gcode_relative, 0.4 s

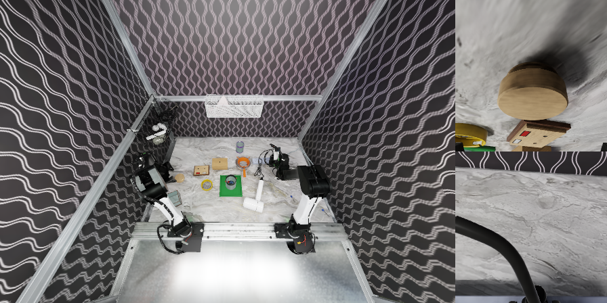R 480 -272 64, 89 6 -44, 7 -100 1, 23. L 313 434 85, 17 -38 -91, 91 42 0, 92. Camera -126 58 887, 63 1 -78, 1 -100 -1

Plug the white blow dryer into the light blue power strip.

T1 G91 G1 X0.3 Y-3.3 Z-1.5 A0.0 B-0.1 C0.2 S12.2
T2 G91 G1 X0.0 Y0.0 Z0.0 A0.0 B0.0 C0.0 S92.9
